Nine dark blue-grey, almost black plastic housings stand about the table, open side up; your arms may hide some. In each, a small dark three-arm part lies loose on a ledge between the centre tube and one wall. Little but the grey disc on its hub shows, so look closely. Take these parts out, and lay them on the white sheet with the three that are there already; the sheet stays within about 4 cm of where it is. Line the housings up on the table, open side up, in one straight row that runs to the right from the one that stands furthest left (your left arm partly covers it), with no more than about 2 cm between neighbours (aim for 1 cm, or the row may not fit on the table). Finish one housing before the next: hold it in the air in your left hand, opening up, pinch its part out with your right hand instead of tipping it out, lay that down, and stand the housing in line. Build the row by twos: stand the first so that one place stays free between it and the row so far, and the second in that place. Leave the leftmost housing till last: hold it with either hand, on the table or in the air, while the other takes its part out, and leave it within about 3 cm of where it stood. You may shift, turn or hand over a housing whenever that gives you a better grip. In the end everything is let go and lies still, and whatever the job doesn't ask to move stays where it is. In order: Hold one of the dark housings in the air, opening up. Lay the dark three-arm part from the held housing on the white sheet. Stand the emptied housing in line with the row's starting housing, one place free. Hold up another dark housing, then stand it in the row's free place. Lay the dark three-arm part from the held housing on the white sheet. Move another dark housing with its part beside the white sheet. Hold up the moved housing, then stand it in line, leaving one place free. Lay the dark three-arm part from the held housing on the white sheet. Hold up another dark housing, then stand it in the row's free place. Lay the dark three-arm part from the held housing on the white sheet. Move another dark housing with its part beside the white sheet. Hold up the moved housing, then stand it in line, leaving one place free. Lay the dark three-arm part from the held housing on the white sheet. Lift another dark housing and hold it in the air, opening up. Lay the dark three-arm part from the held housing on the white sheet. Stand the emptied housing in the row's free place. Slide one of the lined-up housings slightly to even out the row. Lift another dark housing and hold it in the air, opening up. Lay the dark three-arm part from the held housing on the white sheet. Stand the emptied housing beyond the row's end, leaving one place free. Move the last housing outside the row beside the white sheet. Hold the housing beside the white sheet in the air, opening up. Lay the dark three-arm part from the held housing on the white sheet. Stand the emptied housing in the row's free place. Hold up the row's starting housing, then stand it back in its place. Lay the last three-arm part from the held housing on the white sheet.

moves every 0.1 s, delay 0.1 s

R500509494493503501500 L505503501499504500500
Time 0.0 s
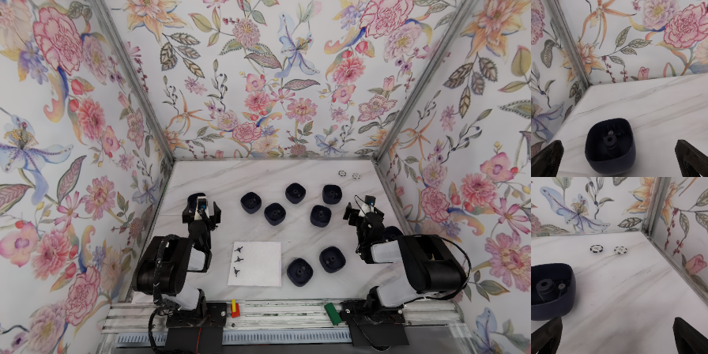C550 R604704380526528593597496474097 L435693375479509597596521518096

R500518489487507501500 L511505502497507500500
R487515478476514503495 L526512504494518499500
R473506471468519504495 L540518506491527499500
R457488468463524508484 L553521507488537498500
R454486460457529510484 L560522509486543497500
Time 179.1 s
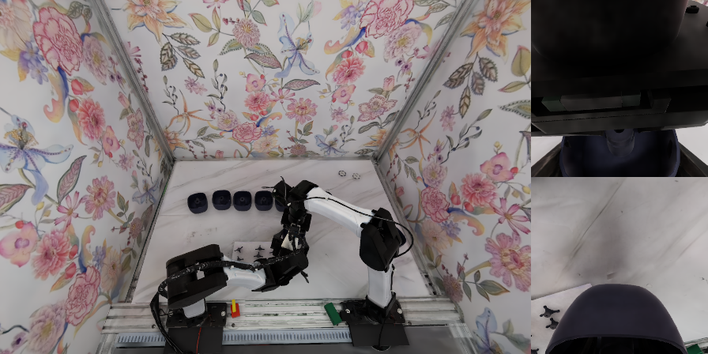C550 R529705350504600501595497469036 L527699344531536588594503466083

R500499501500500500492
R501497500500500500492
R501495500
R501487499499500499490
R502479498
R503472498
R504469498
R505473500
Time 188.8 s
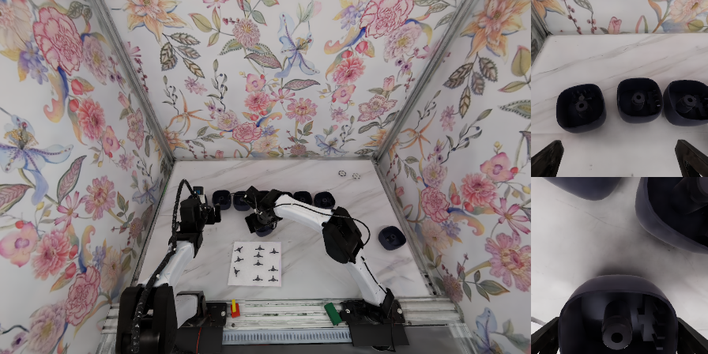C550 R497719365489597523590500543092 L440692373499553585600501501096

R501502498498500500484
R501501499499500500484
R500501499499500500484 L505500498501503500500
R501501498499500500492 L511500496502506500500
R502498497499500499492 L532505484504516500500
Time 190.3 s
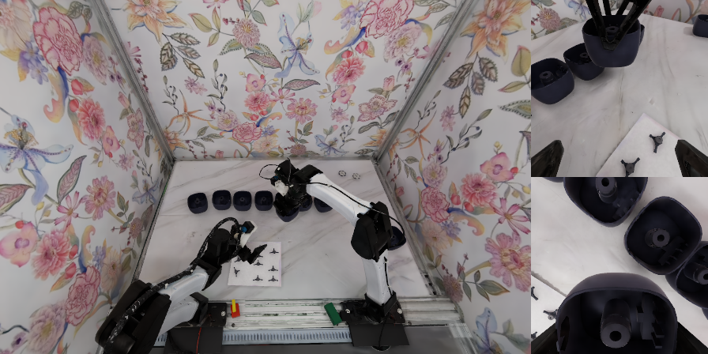C550 R531698374486598514576501565084 L499705341577540549554499416096

R580490513503463503490 L533509472503520496500
R579488514504462504490 L515501483503511497500
R580486512504462504490 L506501489502506498500
R580488510505462504490 L503503490501504499500
R578491511505462504490 L501505491500504500500
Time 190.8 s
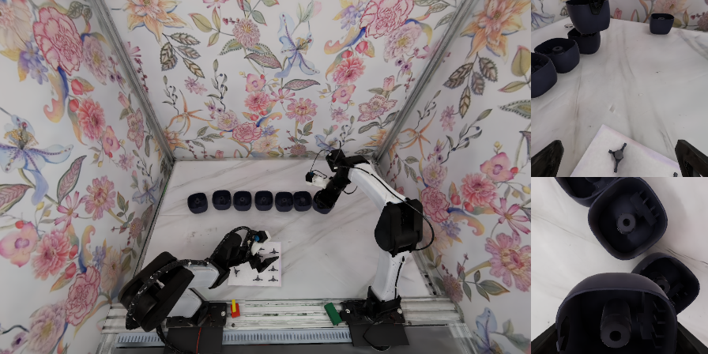C550 R570699382480598507549504587084 L507706336585535539542500409096

R577508515504462503490 L500508490499504501500
R577526517502463503490 L500510490498504502500
R575541513499465502490 L499510491498503502500
R573545511499467503490 L499508493
R556534509500473503490 L499505495
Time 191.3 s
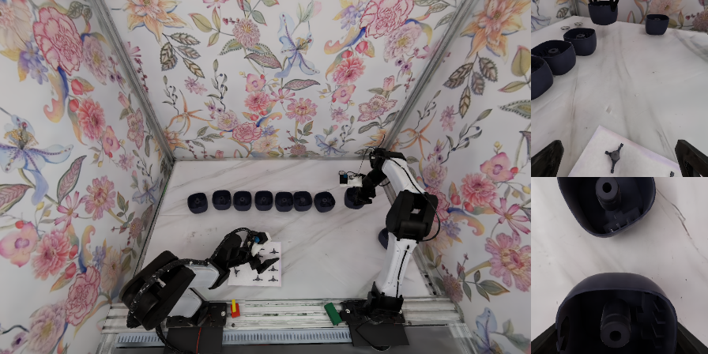C550 R606711392476597501517503598084 L507707335586536537539500408096

R541522507501478503490 L500502498
R518506502501486502490
R501497498500491502490
R492494495499494502490
R492494495499496502490
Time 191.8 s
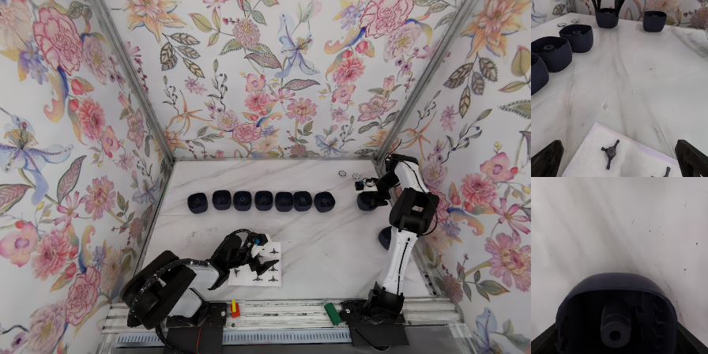C550 R619718395475597499502501600084 L507708334586536536539499408096

R492494496499498502490
R492494496
R492494496
R493494497
R493494498
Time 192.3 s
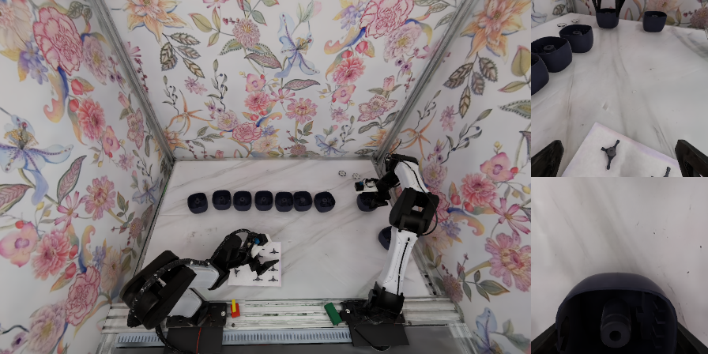C550 R619718394474597498501502600084 L507708334586536536539499408096

R495494499
R498495501
R500495501
R501496501
R501496501
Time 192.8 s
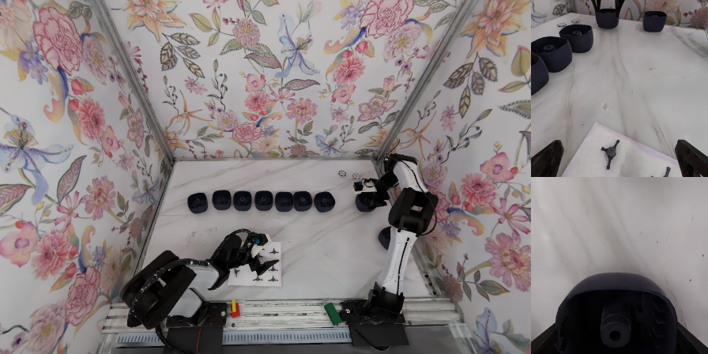C550 R617718393473596497500503600084 L507708334586536536539499408096

R501496501
R502496501
R502497501
R501497501
R501497501
R501497501
R501498501
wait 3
R501504501
R501506502
R501510501
R501513500
